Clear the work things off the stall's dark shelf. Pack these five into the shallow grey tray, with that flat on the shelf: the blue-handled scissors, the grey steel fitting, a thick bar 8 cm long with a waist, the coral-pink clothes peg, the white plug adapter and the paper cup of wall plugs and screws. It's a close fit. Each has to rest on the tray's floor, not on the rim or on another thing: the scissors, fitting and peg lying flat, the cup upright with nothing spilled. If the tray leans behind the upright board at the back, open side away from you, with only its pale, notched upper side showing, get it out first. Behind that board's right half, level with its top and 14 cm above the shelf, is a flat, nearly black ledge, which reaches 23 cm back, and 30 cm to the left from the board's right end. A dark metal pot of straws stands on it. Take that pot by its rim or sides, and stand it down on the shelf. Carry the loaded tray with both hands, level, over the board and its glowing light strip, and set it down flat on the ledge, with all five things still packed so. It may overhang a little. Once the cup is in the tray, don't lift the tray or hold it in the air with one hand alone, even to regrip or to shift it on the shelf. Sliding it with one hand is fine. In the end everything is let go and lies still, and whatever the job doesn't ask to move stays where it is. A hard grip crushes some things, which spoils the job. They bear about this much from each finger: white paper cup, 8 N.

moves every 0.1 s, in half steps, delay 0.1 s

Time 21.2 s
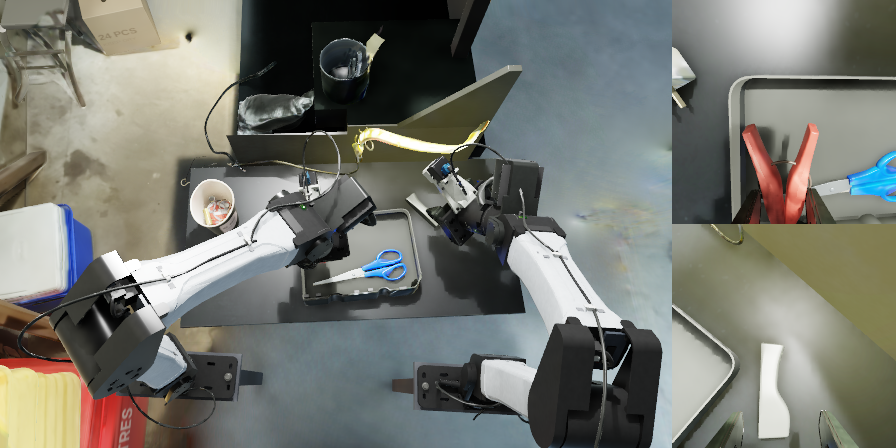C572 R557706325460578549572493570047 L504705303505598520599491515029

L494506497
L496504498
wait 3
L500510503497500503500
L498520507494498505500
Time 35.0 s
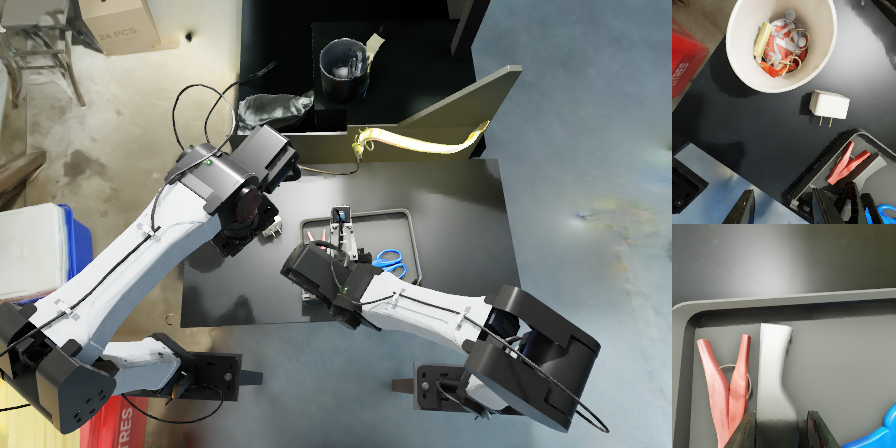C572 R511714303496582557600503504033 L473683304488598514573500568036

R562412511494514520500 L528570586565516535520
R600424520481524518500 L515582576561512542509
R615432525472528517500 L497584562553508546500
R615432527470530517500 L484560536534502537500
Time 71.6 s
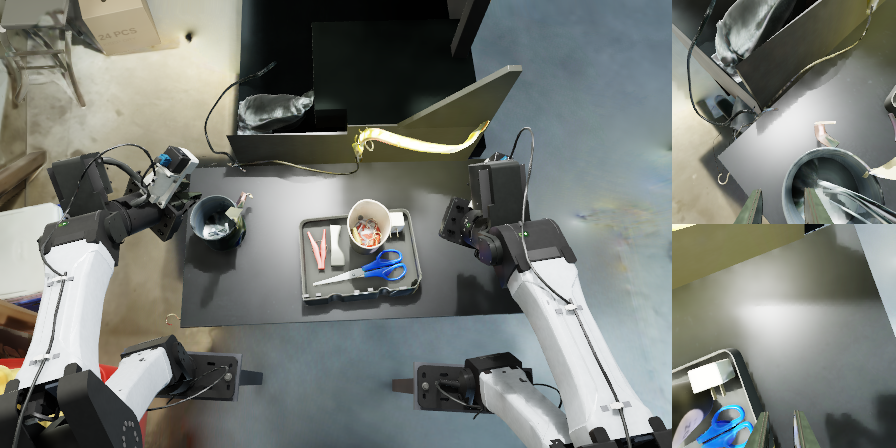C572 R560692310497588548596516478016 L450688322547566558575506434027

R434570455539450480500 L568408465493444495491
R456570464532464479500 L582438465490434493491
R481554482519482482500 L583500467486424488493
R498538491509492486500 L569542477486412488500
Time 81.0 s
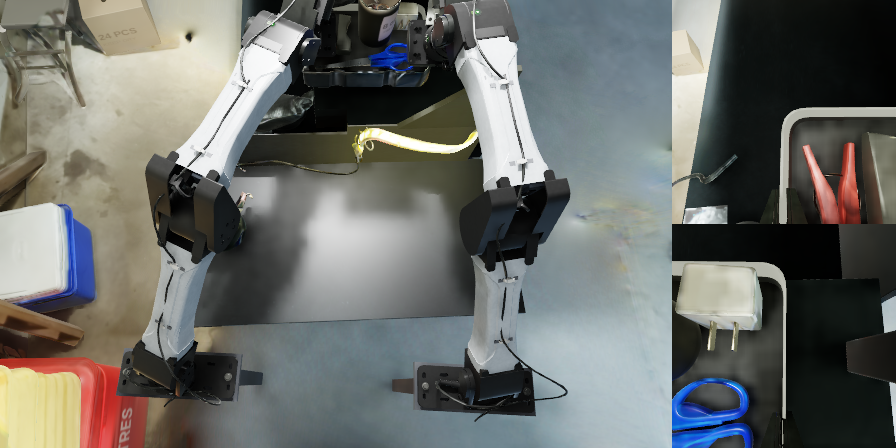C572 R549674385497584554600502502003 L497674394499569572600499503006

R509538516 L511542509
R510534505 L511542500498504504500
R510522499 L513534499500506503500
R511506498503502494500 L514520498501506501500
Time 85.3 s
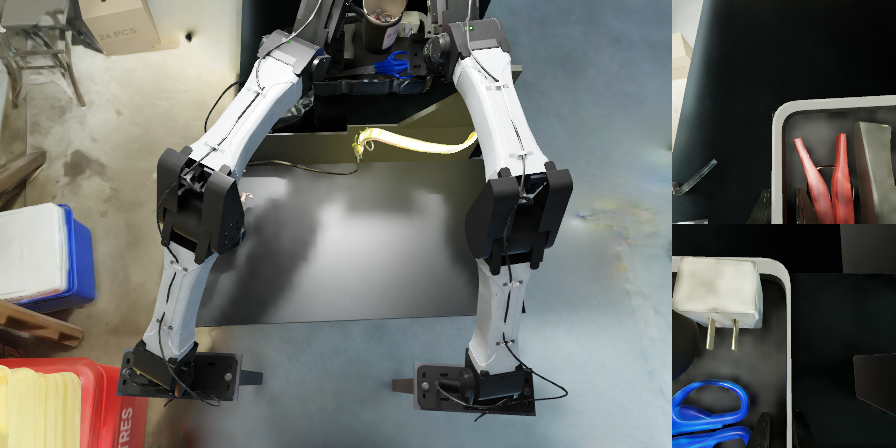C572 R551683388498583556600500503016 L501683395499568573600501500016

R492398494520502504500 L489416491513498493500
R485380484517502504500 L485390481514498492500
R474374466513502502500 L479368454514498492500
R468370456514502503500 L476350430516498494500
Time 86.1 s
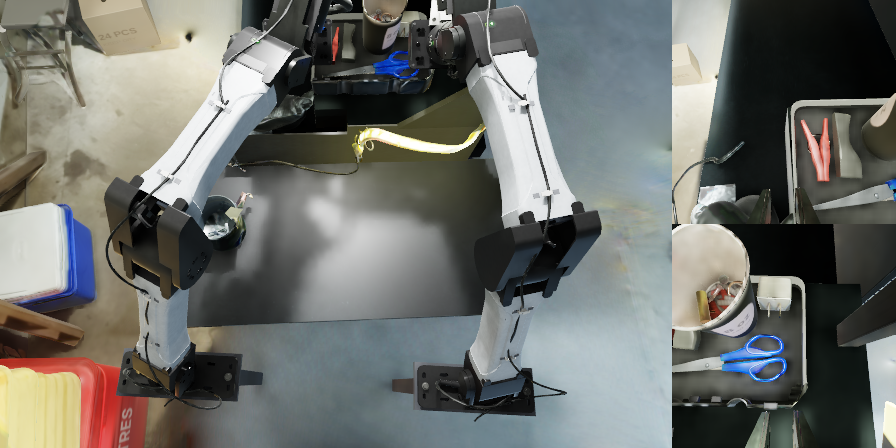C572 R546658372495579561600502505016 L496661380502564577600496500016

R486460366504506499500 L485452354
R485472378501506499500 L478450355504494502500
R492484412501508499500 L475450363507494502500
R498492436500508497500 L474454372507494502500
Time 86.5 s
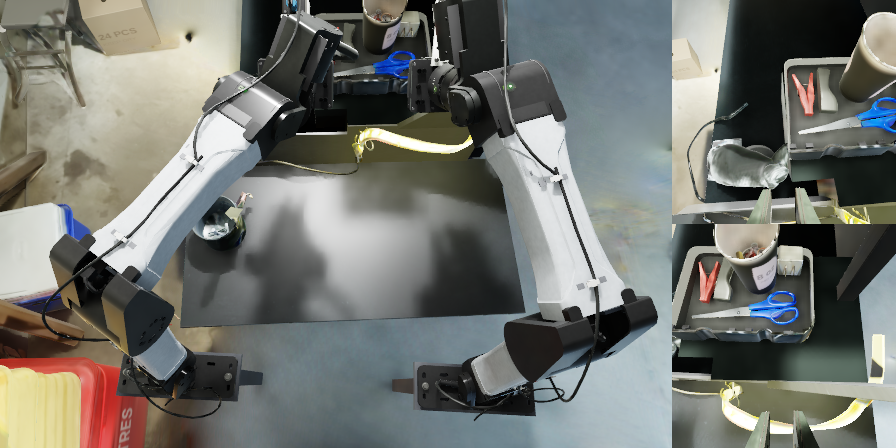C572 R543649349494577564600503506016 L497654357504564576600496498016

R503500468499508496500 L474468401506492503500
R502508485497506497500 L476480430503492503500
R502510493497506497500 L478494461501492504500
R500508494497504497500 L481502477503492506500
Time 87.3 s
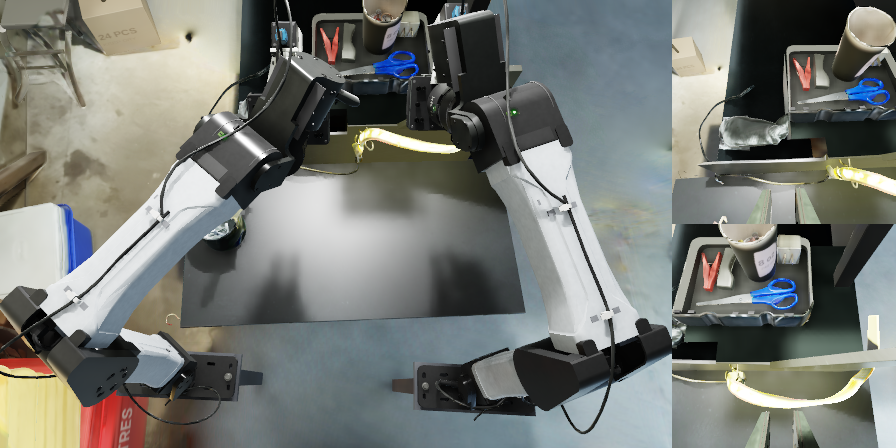C572 R543648343496577564600502504016 L495649342503563577600496500016

R501500499 L488496487
L490496493
L494500497
L499504499
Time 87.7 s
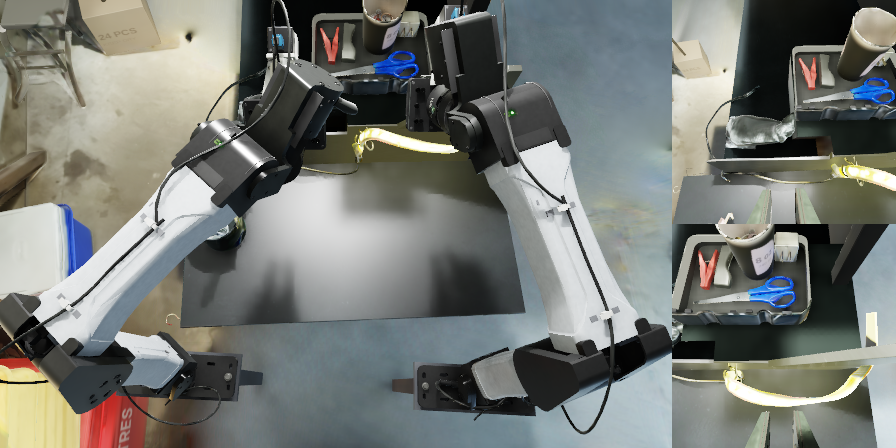C572 R543648343497577564600502503016 L493648340500562578600497502016

L500504500
hold
hold
hold
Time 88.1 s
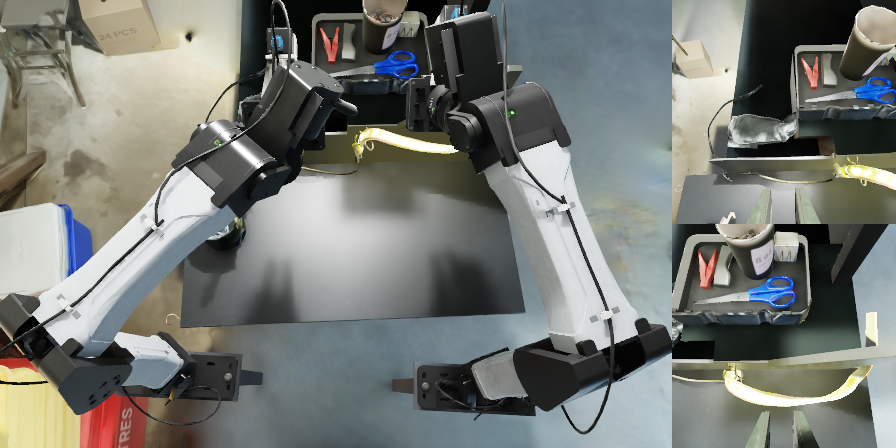C572 R543648343497577564600502503016 L493648340500562578600498502016

hold
hold
hold
hold
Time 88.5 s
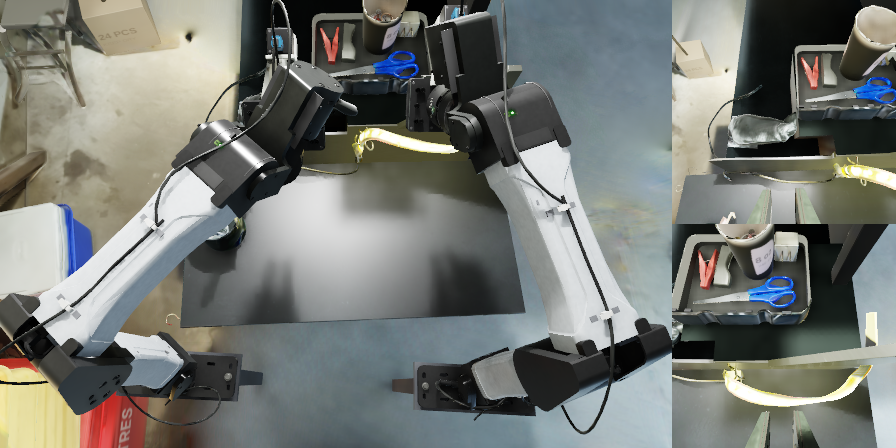C572 R543648343497577564600502503016 L493648340500562578600498502016

hold
hold
hold
hold
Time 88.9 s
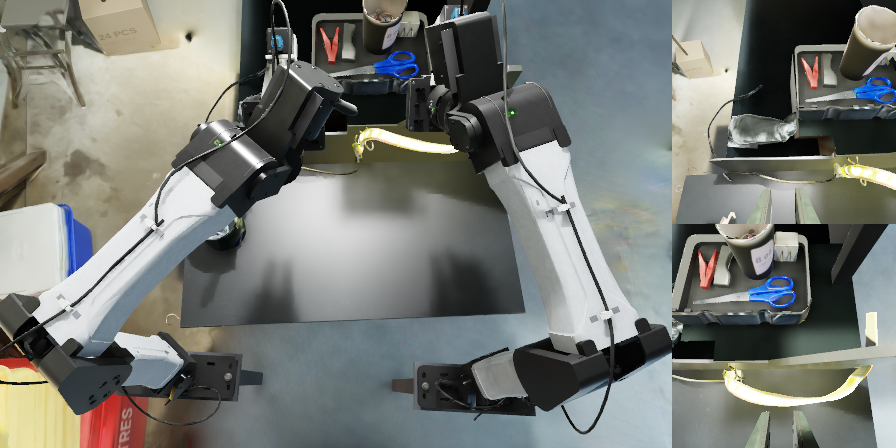C572 R543648343497577564600502503016 L493648340500562578600498502016

hold
hold
hold
hold
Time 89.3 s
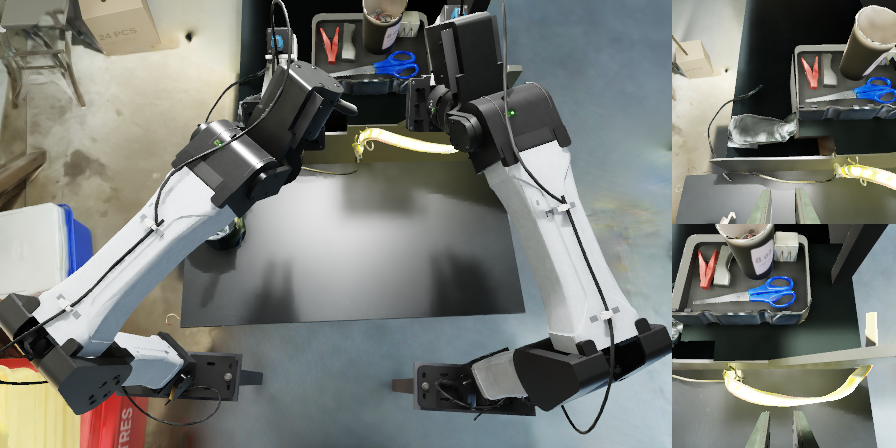C572 R543648343497577564600502503016 L493648340500562578600498502016

done
